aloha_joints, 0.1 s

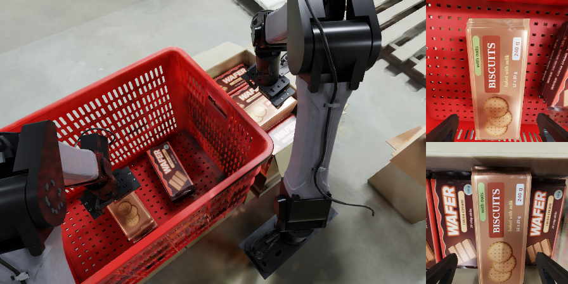R joints -32 118 71 -35 11 55, 309 -429 293, 1 -22 -98, -100 -3 0, 92. L joints -22 134 64 -13 -3 -26, 353 71 180, 15 1 -99, 6 -100 0, 92. Camera -6 2 911, 40 -30 -87, -60 -80 0
[-0.386, 2.330, 1.123, -0.219, -0.060, -0.449, 1.00, -0.566, 2.059, 1.238, -0.613, 0.189, 0.952, 1.00]

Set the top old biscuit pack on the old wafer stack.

[-0.392, 2.379, 1.157, -0.211, -0.058, -0.457, 1.00, -0.565, 2.070, 1.246, -0.633, 0.188, 0.958, 1.00]
